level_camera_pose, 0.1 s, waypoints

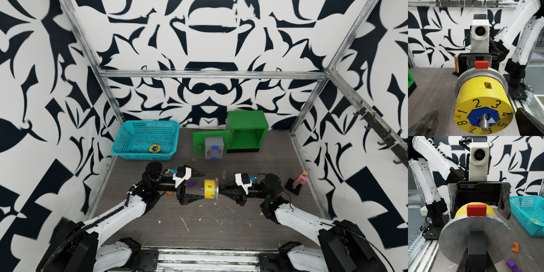R 72 632 269, -100 -2 2, 2 1 100, 14. L -2 616 278, 100 5 -3, -3 0 -100, 89. Camera 873, 1 76 65, 100 -1 0
R518658317400498502502501600014 L499654320600505497497500400089

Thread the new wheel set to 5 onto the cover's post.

R518659318400499502502502600000 L488658321599514499499497400080
